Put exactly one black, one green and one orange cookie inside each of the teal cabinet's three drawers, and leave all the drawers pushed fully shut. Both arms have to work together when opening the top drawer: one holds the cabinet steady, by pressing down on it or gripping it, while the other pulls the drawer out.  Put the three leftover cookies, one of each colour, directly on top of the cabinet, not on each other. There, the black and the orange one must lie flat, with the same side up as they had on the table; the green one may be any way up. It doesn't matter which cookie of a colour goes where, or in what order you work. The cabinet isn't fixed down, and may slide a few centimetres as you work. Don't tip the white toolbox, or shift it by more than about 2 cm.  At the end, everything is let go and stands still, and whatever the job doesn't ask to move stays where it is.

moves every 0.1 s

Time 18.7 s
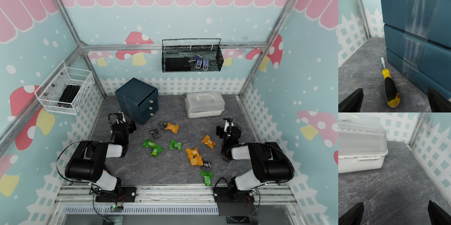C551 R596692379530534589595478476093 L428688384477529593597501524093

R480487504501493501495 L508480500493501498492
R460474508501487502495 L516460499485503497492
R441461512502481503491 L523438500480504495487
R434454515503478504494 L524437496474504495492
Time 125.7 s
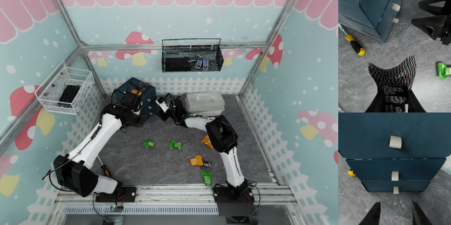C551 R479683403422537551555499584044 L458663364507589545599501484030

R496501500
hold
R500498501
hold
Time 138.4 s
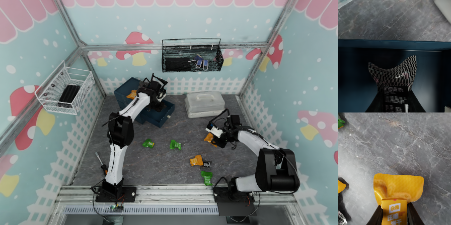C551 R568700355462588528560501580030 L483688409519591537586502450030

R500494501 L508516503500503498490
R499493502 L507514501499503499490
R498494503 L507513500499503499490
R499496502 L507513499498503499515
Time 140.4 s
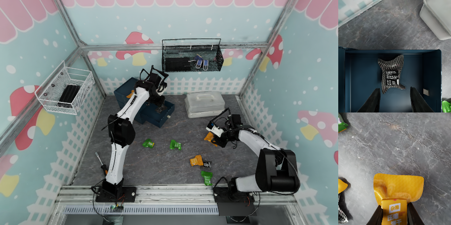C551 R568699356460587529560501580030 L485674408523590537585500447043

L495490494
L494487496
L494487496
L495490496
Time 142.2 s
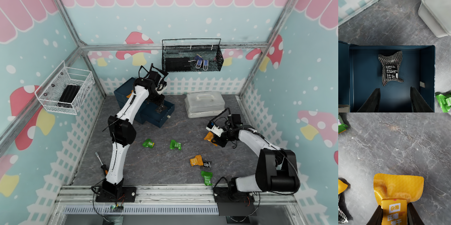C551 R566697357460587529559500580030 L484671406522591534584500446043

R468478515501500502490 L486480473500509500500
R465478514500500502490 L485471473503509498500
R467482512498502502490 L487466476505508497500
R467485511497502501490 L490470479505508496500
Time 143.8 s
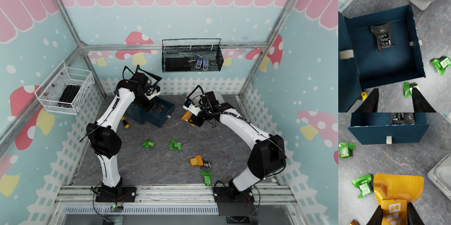C551 R529669375450580535556499583030 L473661386527592529571501430048

R475494511 L494486481502506497500
R479497508 L493486478502508497505
R480500508497502499490 L490491472501509497505
R474497511 L487492467500511497500
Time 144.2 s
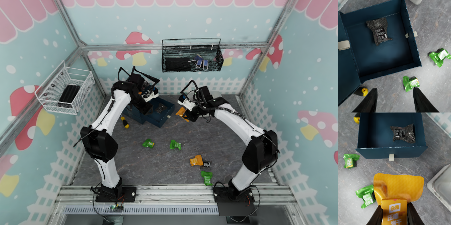C551 R522664379449578535555499583030 L469660381529592527567501426052

R471496512498500500490 L486490465501511497500
R470498512 L487491465502512497500
R470500512498501499490 L488496463502513497500
R469502511498501499490 L488500463501513497500
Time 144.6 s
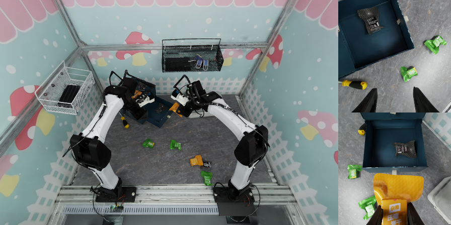C551 R512659383446577536554499584030 L464659372532592524560501420052

R469503511498501499490 L489501465501513497500
R471505512498501500490 L488505463501513496506
R472508511 L486509459501514496506
R477512509498501499490 L488509463501513496500
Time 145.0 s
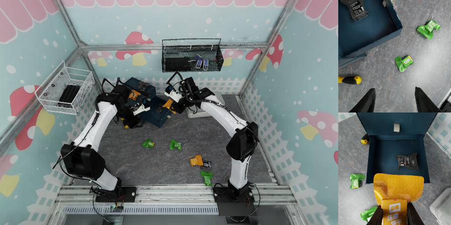C551 R503656387444575536554499584030 L458663361534592520552499414057

R475512509 L496502476503511496500
R471511511499501499490 L502498488503508496500
R466512513500500500490 L505497492502505496500
R465517512 L504498493501503496500
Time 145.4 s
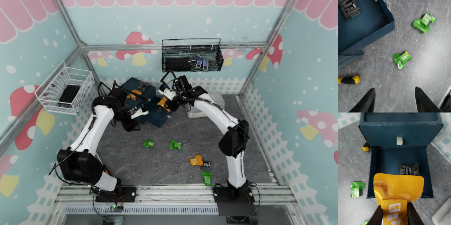C551 R495656390443574536553499585030 L457663358535592519546500411057

R466521512499500499490 L504498493501502496500
R466521512499501499490 L504497494501502496500
R476519509 L503496495501501497500
R479520507499501499490 L502496498
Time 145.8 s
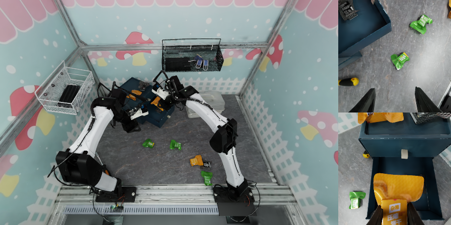C551 R486658394441573536552499586030 L457663357538590519545500411057

R482520506 L501499499
R481520507
R483520505
R485521503499501499490
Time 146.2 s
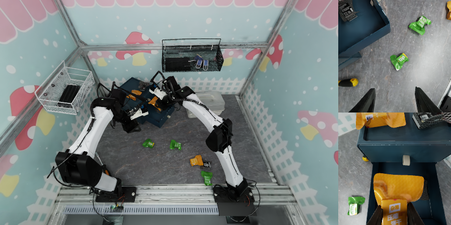C551 R482660395441572536552499586030 L458663356539590519545500411057

R487520502
R487519504
R485520505
R484520506
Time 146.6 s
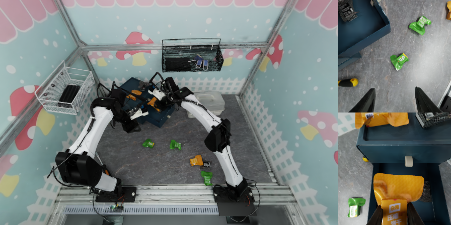C551 R480661396441572536552500585030 L458663356539590519545500411057

R484518506
R487516504
R490516502
R493517501
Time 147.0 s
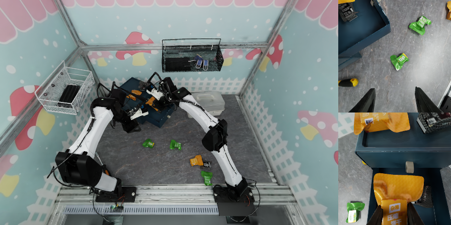C551 R478662397440571537552500585030 L458663356539590519545500411057

R494517500
R494517501
R494516501
R494516501
R495515500
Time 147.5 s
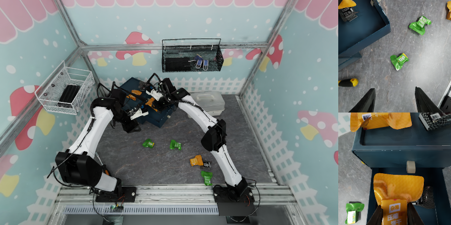C551 R477664397441572536552500585030 L458663356539590519545500411057

R497510500
R499503500
hold
hold
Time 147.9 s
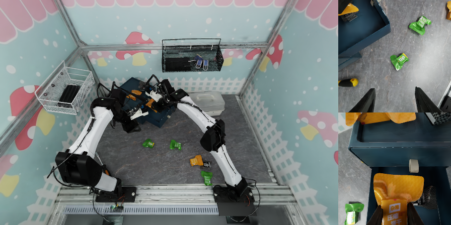C551 R476666397442573536553500585030 L458663356539590519545500411057

R499510500
R498520500499499498490
R498525499498499497490
R495514500
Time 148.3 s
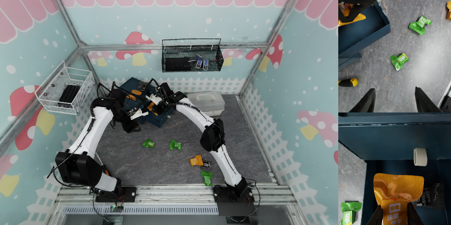C551 R476673397444576534553501585030 L458663356539590519545500411057

R494519500500499499490
R495527499499499497490
R495522500500499498490
R495522501500500498490
